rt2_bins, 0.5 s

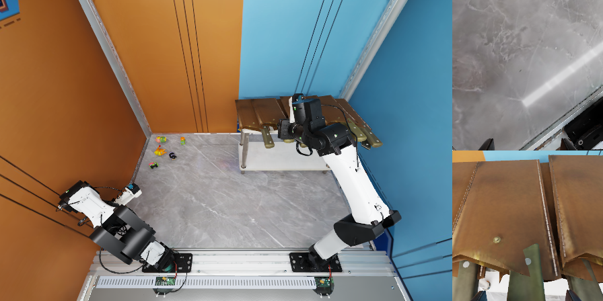R 386 -173 410, 83 4 -55, 4 -100 -1, 59. L 145 444 144, 16 -33 -93, -57 -80 18, 50. Camera -136 53 891, 64 1 -77, 0 -100 -1

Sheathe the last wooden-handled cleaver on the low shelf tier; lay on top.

0 65 122 142 129 128 127 95 128 128 128 128 128 128 122
